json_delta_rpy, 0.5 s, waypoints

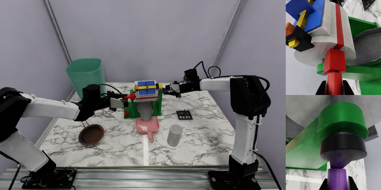R 460 -146 138, 27 84 -47, 78 9 61, 23. L 345 99 186, 58 -78 -21, -42 -7 -91, 20. Camera -176 7 636, 77 -1 -64, 0 -100 1

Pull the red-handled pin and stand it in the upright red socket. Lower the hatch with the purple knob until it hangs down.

{"right": {"position": {"x": -8.7, "y": -8.2, "z": -25.4}, "rotation": {"roll": -2.7, "pitch": 4.7, "yaw": -1.4}, "grip": 0.19}, "left": {"position": {"x": -5.8, "y": 45.4, "z": -2.3}, "rotation": {"roll": 0.1, "pitch": 0.7, "yaw": 0.4}, "grip": 0.00}}
